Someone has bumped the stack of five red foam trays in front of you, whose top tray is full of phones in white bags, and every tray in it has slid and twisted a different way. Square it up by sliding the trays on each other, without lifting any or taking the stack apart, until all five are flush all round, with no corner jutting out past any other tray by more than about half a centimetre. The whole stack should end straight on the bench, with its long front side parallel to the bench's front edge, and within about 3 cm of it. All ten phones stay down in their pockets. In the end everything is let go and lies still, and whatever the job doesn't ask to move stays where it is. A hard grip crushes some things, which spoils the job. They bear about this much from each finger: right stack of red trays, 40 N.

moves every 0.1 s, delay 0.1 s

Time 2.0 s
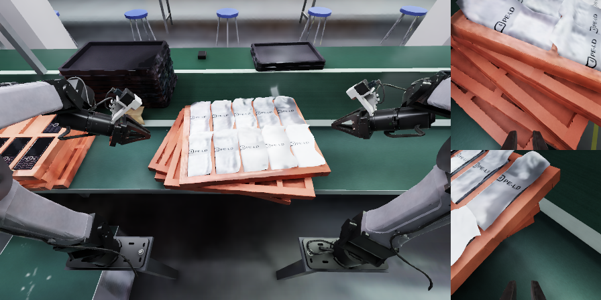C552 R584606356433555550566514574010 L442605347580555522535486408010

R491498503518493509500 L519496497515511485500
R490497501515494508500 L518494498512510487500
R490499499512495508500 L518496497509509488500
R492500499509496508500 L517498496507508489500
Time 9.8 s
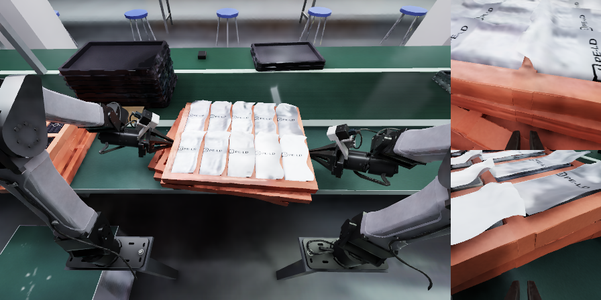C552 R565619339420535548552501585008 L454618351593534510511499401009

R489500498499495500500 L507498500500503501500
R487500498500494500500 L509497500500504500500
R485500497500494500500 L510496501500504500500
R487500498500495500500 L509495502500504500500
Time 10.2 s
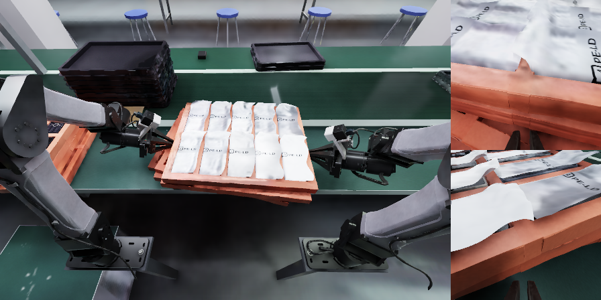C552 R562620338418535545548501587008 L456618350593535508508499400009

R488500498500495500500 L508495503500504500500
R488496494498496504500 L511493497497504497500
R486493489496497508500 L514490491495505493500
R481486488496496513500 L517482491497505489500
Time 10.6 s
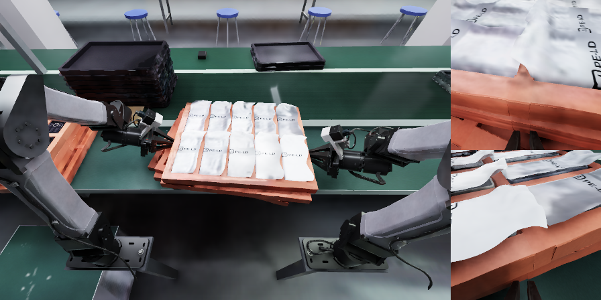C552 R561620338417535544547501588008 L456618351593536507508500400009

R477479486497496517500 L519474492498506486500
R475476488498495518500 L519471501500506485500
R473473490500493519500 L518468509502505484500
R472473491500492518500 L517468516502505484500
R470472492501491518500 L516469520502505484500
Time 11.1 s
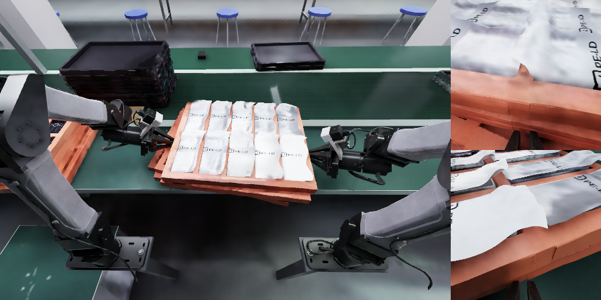C552 R560620338417535543546501589008 L456618353593537507508500400009

R470472494501490518500 L517469520501506484500
R471472495502490517500 L518469517500506483500
R473471497502491517500 L520469513499506483500
R474471499503491516500 L521470511499506483500
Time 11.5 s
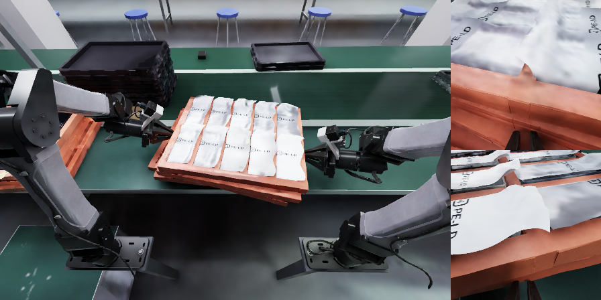C552 R557620337414534539542501591008 L455618361593537509509502400009

R474470500503491516500 L522470511498506483500
R474470502504491516500 L523470511497507483500
R474470503504490515500 L523470511497507483500
R475469504505490515500 L524471510496507483500
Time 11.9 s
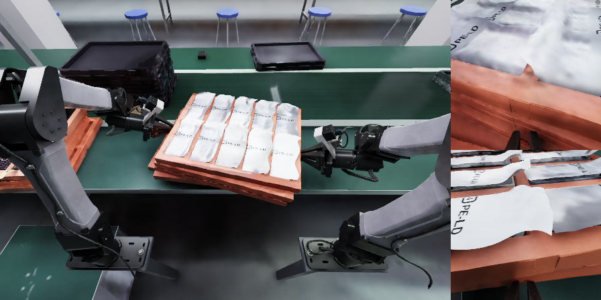C552 R554620338413534535538501593008 L454617369592537510509503400009

R478469504505492515500 L525471500495507482500
R481469503505493514500 L526471494495507482500
R488477504504496510500 L519478491495505486500
R493485505502498505500 L512486494495503490500
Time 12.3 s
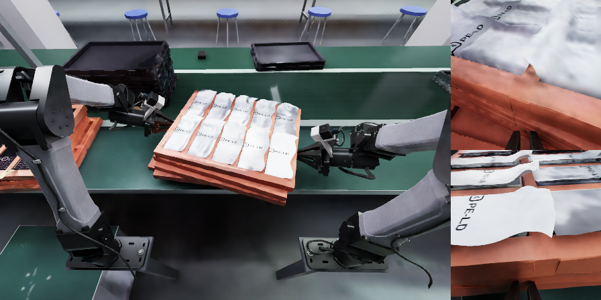C552 R553620338412533533536502593008 L454618372592537510509504400009

R498492506501499501500 L505493496495502493500
R504500507500500497500 L499500499495500497500
R512499504500505497500 L491500502495498497500
R519499502500508498500 L484500504495496497500
R518498501500508498500 L485500504496496497500
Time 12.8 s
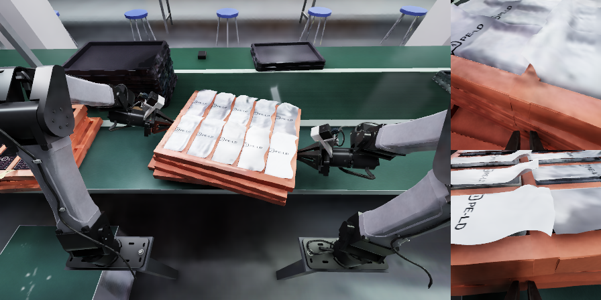C552 R555620338413534535538502592009 L453618372592537510510502401009

R509502497501505499500 L489505501497497497500
R499505495 L496509497497499497500
R497506496502499499500 L500512495497500497500
R498504499503499498500 L501514494498500497500
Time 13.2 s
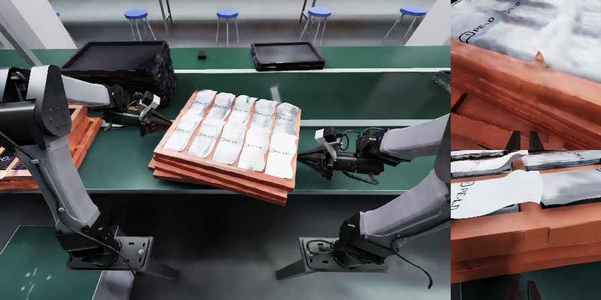C552 R557623336414535538542504591009 L450618372592537512513500401009

R499504501503499498500 L500514496499500497500
R498506499 L500513497499500497500
R497508499 L500512498500500497500
R496508499 L500513498499500497500
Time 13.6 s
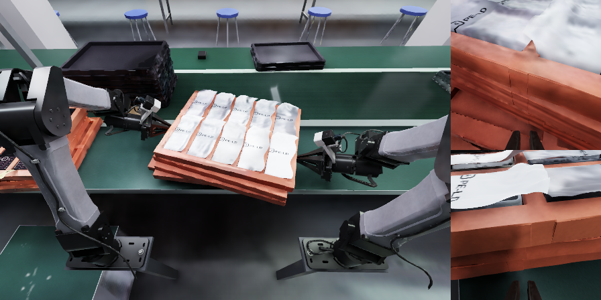C552 R556625336415535539542502591009 L450621371592537512513501401009

R497505500 L500511499499500497500
R497502501 L500508500499500497500
R498500501 L500506500499500497500
R498500500 L500506499499500497500
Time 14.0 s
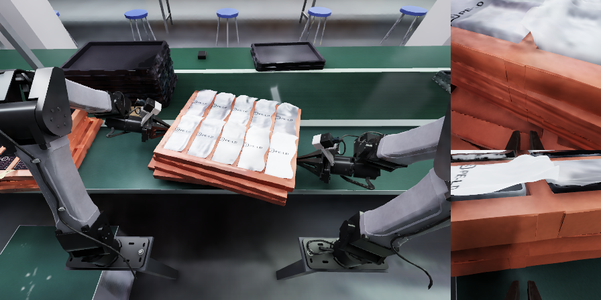C552 R556626336415535539542500591009 L450622370592537513513501401009

R497500500 L500505499498500497500
R497500500 L500505499498500497500
R498500500 L500504499498500497500
hold
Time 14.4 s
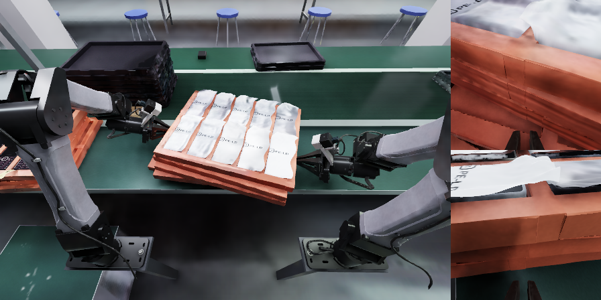C552 R556626336415535539541500591009 L450624370592537512513499401009

hold
L500498500
hold
hold
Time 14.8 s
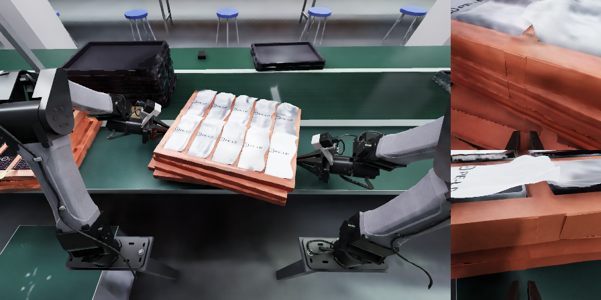C552 R556626336415535539542501591009 L450624370593535512513499401009

hold
hold
R494500500500496500500 L504500498500502500500
R488499501500493500500 L509500495500503500500
R485498502500492500500 L513500493500504500500
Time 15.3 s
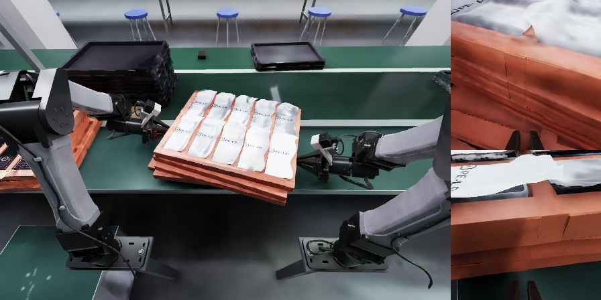C552 R554627335413535535539503592009 L450624370593535512513499401009

R487495505501492500500 L515499492500504500500
R491491502501495503500 L520496485497506497500
R489487498502496506500 L523492481494506494500
R487478499506496510500 L522485481494505491500
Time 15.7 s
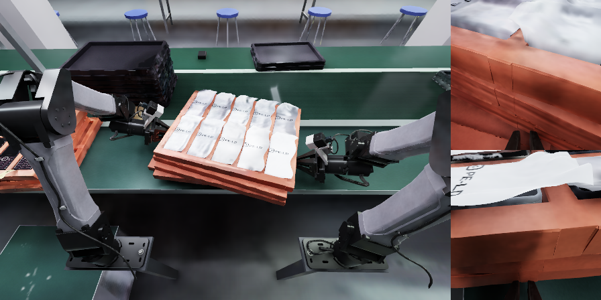C552 R552627335412536532536505593009 L452624368593534509511497401009

R484470501509495514500 L525479478492506488500
R482467509510493515500 L521476479493505487500
R480463517512491516500 L517474479494503487500
R478463523512489516500 L513474478494502487500
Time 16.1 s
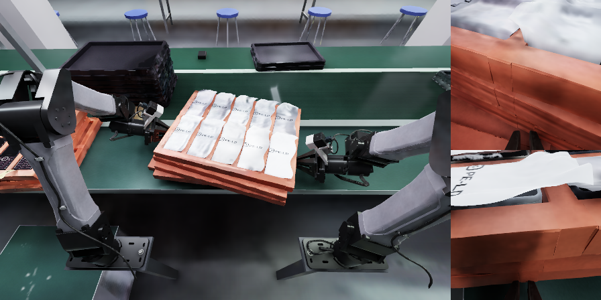C552 R551627336412536531534505594009 L452624368594533510512497401009

R478463528512488516500 L512474478494502488500
R478463529511489516500 L514474478496502490500
R478463528511490516500 L515474478496503491500
R477463527511490515500 L515474478497503491500
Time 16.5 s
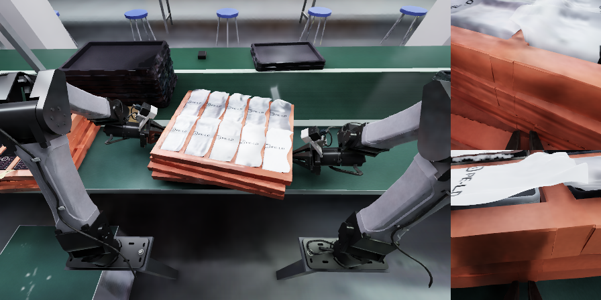C552 R549627342409535524528505596009 L447624367594531515517496402009

R476463528510490516500 L516474479497503491500
R475463528510490516500 L516474478497503491500
R473463527509490516500 L517474479498503491500
R472463525509490516500 L518473480498503491500
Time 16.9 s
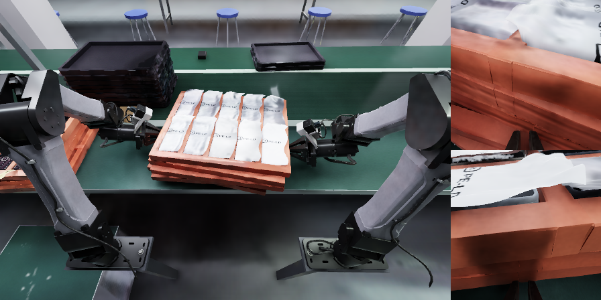C552 R547627349408535520523505597009 L444624366593531518521495402009

R471464526508489516500 L518474480498503491500
R473464518508490517500 L521473482498504491500
R474463511508492517500 L524473484498506490500
R483473506507495512500 L519480489499505494500
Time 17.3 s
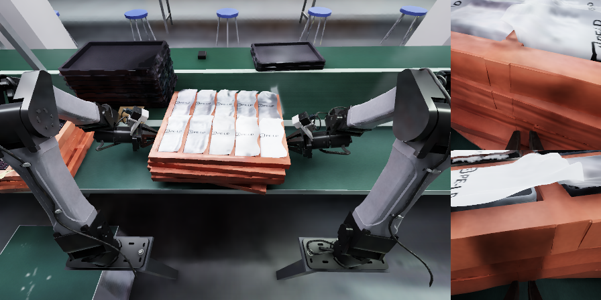C552 R546627355408535517520505598009 L442624364593531521523496403009

R491482507506497507500 L513486493500504498500
R498490508505499503500 L507491497501502501500
R505498510504501498500 L501497501502501505500
R514498509504504499500 L492497501502498505500
R521497508504506499500 L485496501502496505500
R521497508504506499500 L485497501502496505500
R514502505504504499500 L488502499502497505500
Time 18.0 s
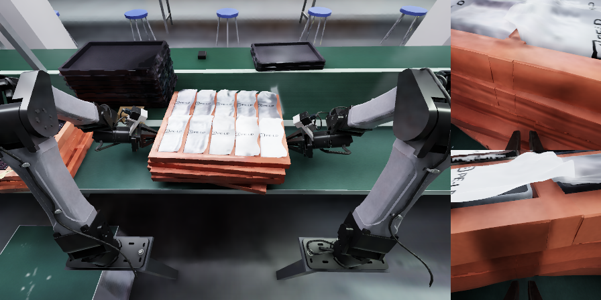C552 R549627356409535521524505597009 L439624365592531524526496404009

R505506502503501499500 L495506497502499505500
R500509500503500499500 L499508496502500505500
R500511500 L498509499503500505500
R499512499 L498509500503500505500
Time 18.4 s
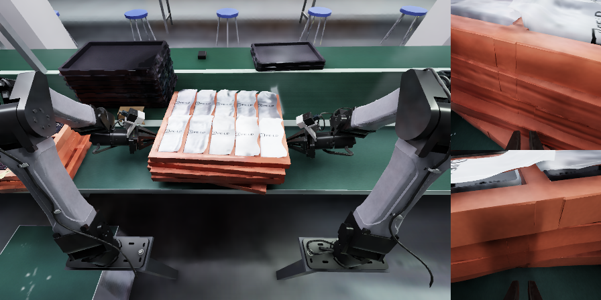C552 R550628356409535522525503597009 L439626364592531524527495404009

R499511500502499500500 L497510500503500505500
R498510500 L498512499502500505500
R497509500 L497513499502500505500
R498505501 L497511500502500505500
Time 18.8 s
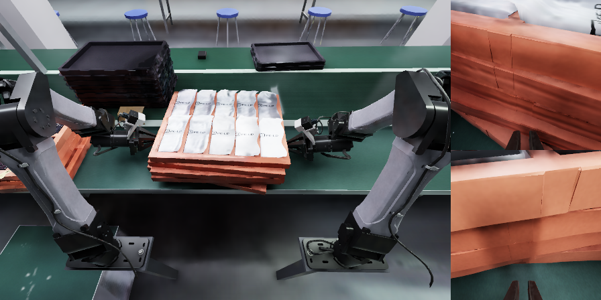C552 R549632356409535522524503597009 L439627363592531525527497404009

R499503501 L497509501501500505500
L498507501501500505500
L498507501501500505500
L498507501501500505500
